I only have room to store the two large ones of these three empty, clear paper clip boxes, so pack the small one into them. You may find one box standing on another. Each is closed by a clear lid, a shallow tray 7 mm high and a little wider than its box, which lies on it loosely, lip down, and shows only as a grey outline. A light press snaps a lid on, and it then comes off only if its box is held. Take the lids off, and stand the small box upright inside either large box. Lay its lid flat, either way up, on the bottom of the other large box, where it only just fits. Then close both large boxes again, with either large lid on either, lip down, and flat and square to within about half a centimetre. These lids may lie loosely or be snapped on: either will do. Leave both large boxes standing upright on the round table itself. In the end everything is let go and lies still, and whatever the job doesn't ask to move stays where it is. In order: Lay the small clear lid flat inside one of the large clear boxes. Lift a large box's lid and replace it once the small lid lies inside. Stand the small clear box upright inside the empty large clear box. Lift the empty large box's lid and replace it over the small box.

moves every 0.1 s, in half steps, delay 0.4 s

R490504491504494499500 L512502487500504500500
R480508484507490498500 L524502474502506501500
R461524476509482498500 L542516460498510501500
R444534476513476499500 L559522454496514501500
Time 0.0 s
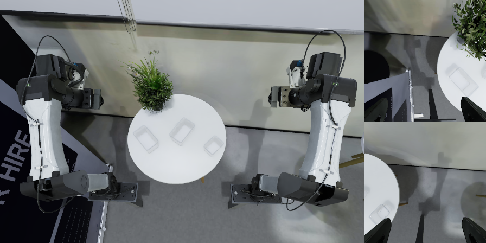C561 R588643355501587550600500497092 L411645356501589546600501497092

R442542477510476501500 L558526458493512502500
R442548477508476502500 L556534464491508502500
R438552478508476502500 L558538464489506503500
R438554478507476504500 L557536466491506502500
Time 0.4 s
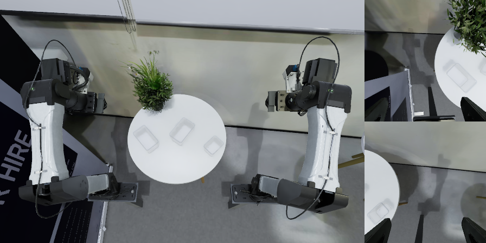C561 R583649352499585553600499504092 L419649351505590544599500489092

R438554476507476504500 L556538472491504504500
R438554476507478504500 L558540479489504503500
R438554476505480505500 L557540483489504503500
R440554477505482505500 L559544490488504505500
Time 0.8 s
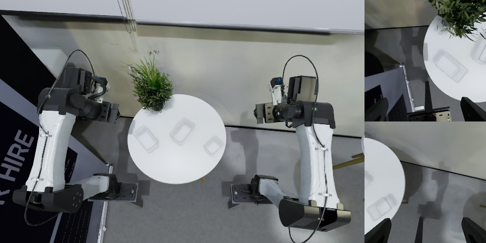C561 R575658349493583555599498516092 L429655346507593537598500481092

R443556480505484504500 L560548492486504504500
R446556478505484504500 L560548494486504506500
R448556479505484504500 L559544496488504505500
R448558479505486504500 L563542499490506506500
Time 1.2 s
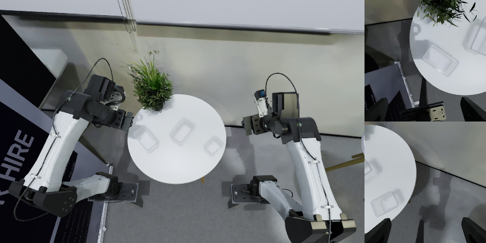C561 R564668345484582555595499530092 L440662342508595529596500473092

R450556478505486504500 L561542498490506506500
R450556478505486504500 L565540506490508506500
R450554480505486504500 L571534512493508504500
R452552480503488503500 L570528516493508502500
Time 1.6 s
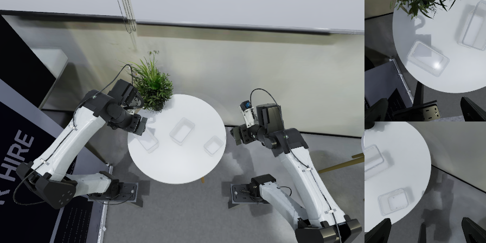C561 R554678342475580555591499542092 L451670341508597521594499467092

R461548483501488502500 L575522523496510501500
R466544486499490502500 L579516529497510497500
R468542489499488502500 L581518529497512497500
R475536493500488500500 L581520529494512498500
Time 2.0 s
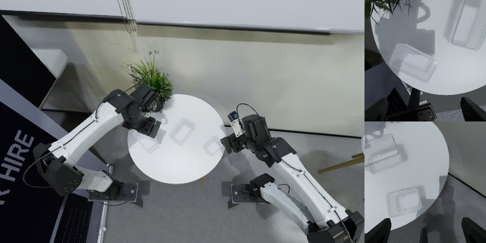C561 R544689338467578553584499554092 L463679342504599512592501461092

R482532497498488499500 L585520530492512498500
R484528498498488499500 L587520531492512498500
R484524498500486500500 L581522529492514498500
R487518496499486502500 L570522524494516498500
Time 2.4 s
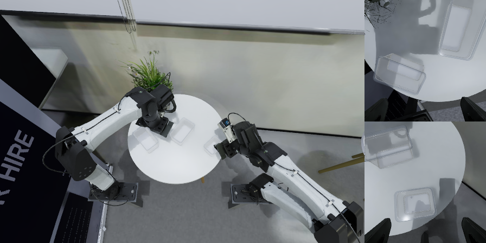C561 R540694336463577552581499559092 L472684346502600508590502456092

R487514496499486502500 L561518519494516498500
R488508497499488502500 L543506510497514497500
R491506495499490502500 L532508505497514497500
R491506495501492504500 L525512499499514496500
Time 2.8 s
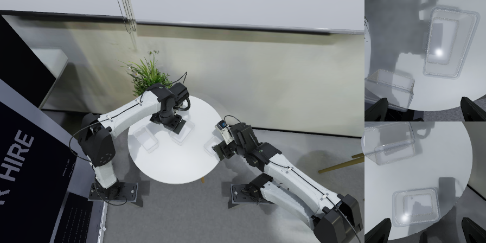C561 R538699337462578550579498562092 L484690352500600504587501451092

R490504497501494504500 L525516499499514498500
R493502496499494504500 L522518496497514497500
R492500498499494502500 L516520494496512499500
R492500498501494502500 L512520493496510499500
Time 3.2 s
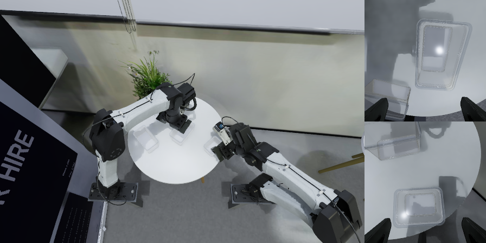C561 R537700336460579548576498565092 L488693353499600501585501447092

R492500498 L510522488496510501500
R492500498501496504500 L506526485493510502500
R493502496 L506524485493508502500
R493500496 L506518487495506503500
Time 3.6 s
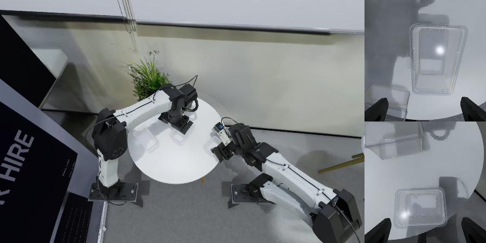C561 R537701336460579547575499567092 L489695354500600502583501444092

R494500498 L507514490496506501500
R494500498 L507510491496506501500
R494500498 L507510491496506501500
R495500496 L506510493496504501500
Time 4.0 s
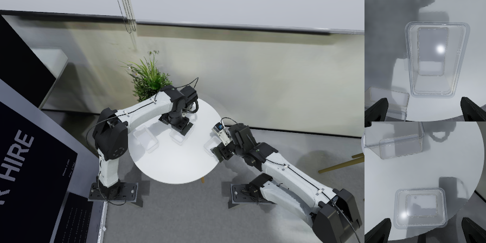C561 R537701336460579547575499567092 L489697353499600501582501442092

R493500496 L507508491
R495500496 L507508491
R495500496 L506506493
R494500498 L507506491
R495500496 L506506493
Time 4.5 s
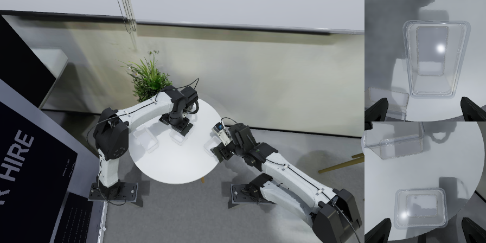C561 R537701336459578547574499567092 L489698352499600500581501442092

R495500496 L506506493
R495500496 L506506493
R495500496 L506506493
R493500496 L507506491
R494498498 L506506493
R496496501 L505502495
R496496501 L503502497
R496496501 L503500497
R498498501 L503500497
L503500497
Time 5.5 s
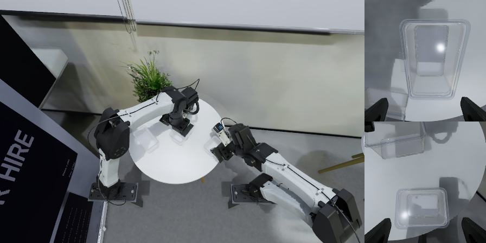C561 R536702336459578546574499567092 L490698352498600499581501441092

L503500497
L503500497
L503500497
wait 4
R498506501 L504506499
R493510504 L506512500
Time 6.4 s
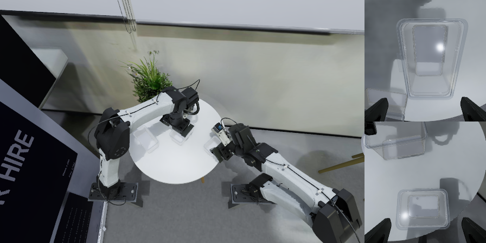C561 R536701336458578546573500568092 L490699352499600499580500441092

R488520505498498499500 L507520498
R488524505 L507524498
R489524501 L504524495
R490518499496498501500 L502522494
R492516498 L501520496
R492518498 L501522496
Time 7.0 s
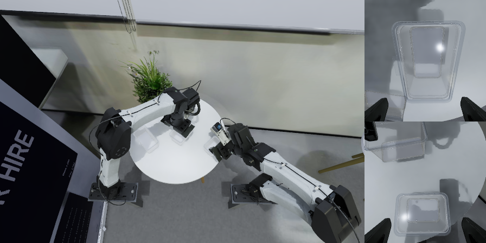C561 R534703338457577547573500568092 L491700352499600499580500440092

R495518496 L501522496
R497516497 L499520498
R500518494 L499516498
R500516494 L499512498
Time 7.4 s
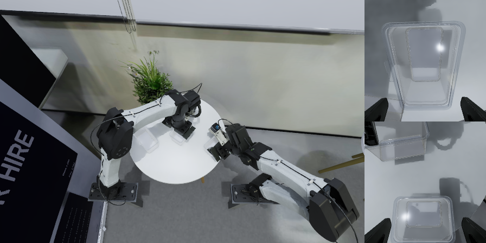C561 R533706338456577546573500569092 L492703351499600499579500439092

R502514492 L498510499
R504512495 L496508499
R504512495 L496508499
R504512495 L496508499
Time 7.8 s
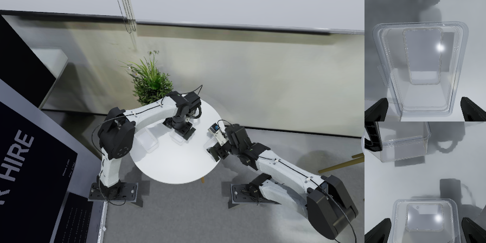C561 R532707339455576546572501569092 L492705351499600499579500439092

R504512495 L498506499
R504510495 L498506499
R504508495 L498506499
R503506497 L498506499
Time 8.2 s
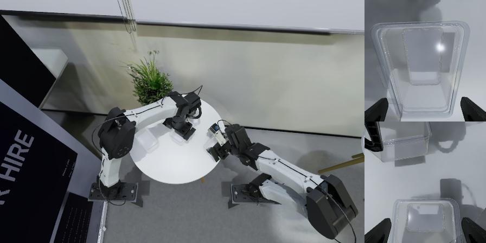C561 R532707338455577546572501569092 L492705351499600499579500439092

R502506499 L498506499
R502504499 L498506499
R502504499 L496506499
R502504499 L498504499
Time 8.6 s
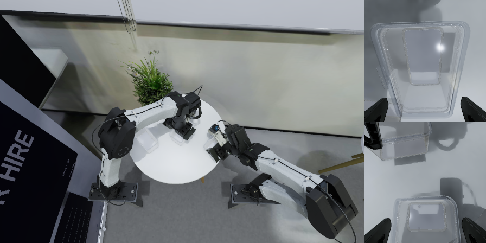C561 R533708338455577545572501569092 L492705351499600499579500439092

R502504499
R502504499
R502504499
R502504499
